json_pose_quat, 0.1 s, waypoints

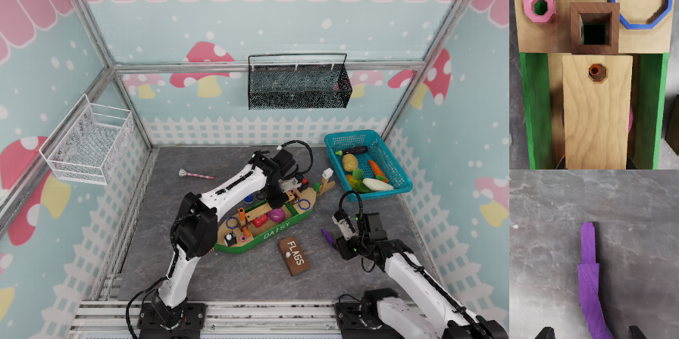R 218 -251 63, 45 20 -87, 42 -91 1, 44. L 339 -31 128, 11 -22 -97, -88 -48 1, 30. Camera -118 47 886, 63 0 -78, 0 -100 0
{"right": {"position": [0.218, -0.251, 0.063], "rotation": [0.051, -0.944, -0.208, -0.252], "gripper": 0.044}, "left": {"position": [0.339, -0.031, 0.128], "rotation": [0.068, 0.855, -0.504, 0.105], "gripper": 0.030}}

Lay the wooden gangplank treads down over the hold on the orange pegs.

{"right": {"position": [0.217, -0.251, 0.063], "rotation": [0.052, -0.943, -0.212, -0.253]}, "left": {"position": [0.337, -0.031, 0.120], "rotation": [0.067, 0.855, -0.503, 0.106], "gripper": 0.000}}
